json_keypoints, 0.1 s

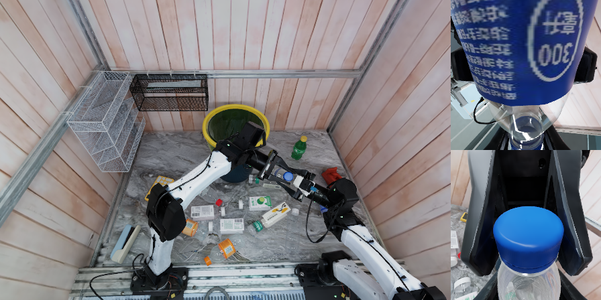R 263 -147 273, 58 81 2, 69 -50 52, 52. L 225 -142 327, -45 -87 -23, 69 -49 52, 29. Camera -121 69 891, 63 -2 -77, -3 -100 0
{"right": {"points": [193.3, -244.7, 270.7, 238.3, -128.9, 253.8, 288.0, -165.4, 291.8]}, "left": {"points": [278.8, -38.6, 354.8, 242.5, -154.7, 340.3, 208.3, -130.3, 314.5]}}

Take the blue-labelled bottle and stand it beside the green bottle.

{"right": {"points": [193.3, -244.7, 270.7, 242.8, -132.2, 257.3, 283.5, -162.1, 288.4]}, "left": {"points": [278.9, -38.6, 354.8, 240.0, -152.9, 338.3, 210.8, -132.1, 316.4]}}
